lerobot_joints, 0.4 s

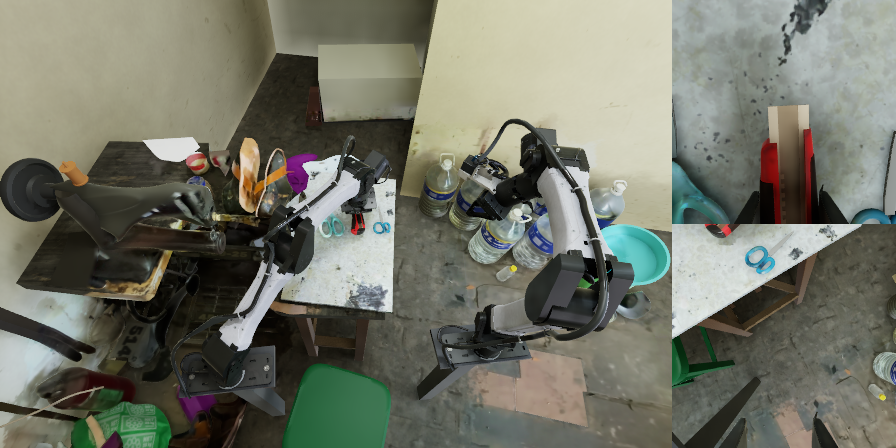R joints -17 77 76 -75 -26 -58, 270 -312 225, 33 36 -87, 71 -70 -2, 34. L joints -43 154 145 -69 -11 -42, 433 -51 41, 30 -1 -95, 1 -100 2, 31. Camera -200 50 905, 56 -3 -83, -10 -99 -3
{"right_j1.pos": -16.6, "right_j2.pos": 77.0, "right_j3.pos": 75.9, "right_j4.pos": -75.2, "right_j5.pos": -25.5, "right_j6.pos": -58.0, "right_grip.pos": 37, "left_j1.pos": -43.2, "left_j2.pos": 153.5, "left_j3.pos": 145.2, "left_j4.pos": -68.5, "left_j5.pos": -10.9, "left_j6.pos": -42.4, "left_grip.pos": 34}

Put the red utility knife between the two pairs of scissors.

{"right_j1.pos": -16.6, "right_j2.pos": 77.0, "right_j3.pos": 75.9, "right_j4.pos": -75.2, "right_j5.pos": -25.5, "right_j6.pos": -58.0, "right_grip.pos": 38, "left_j1.pos": -44.2, "left_j2.pos": 152.1, "left_j3.pos": 143.9, "left_j4.pos": -67.2, "left_j5.pos": -11.8, "left_j6.pos": -43.9, "left_grip.pos": 0}
